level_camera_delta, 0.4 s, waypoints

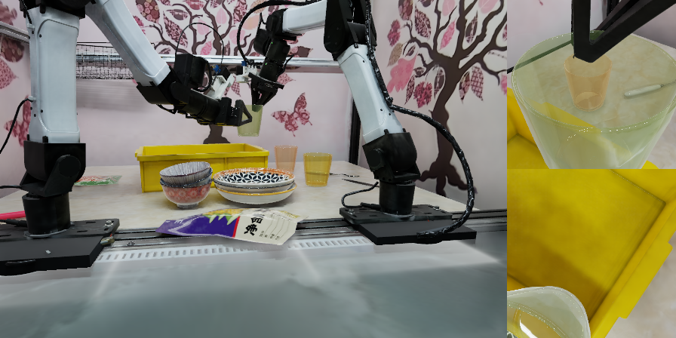R 8 -10 965, -37 91 20, 63 8 78, 5. L -53 22 885, 60 25 76, 79 -1 -62, 93. Camera 216, 0 18 98, 100 0 0

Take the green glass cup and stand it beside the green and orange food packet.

R500502501499500499495 L530497535503500498500
